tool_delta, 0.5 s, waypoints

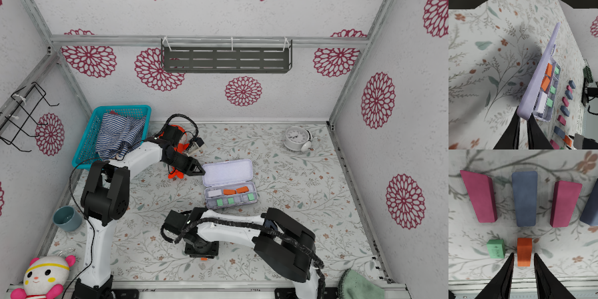R -64 857 251, 1 100 -1, 100 -1 -6, 31. L -86 812 541, 72 69 1, 54 -55 -64, 11. Camera 875, 0 78 63, 100 0 0

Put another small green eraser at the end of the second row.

R523506433503501495501 L500500500500500500495
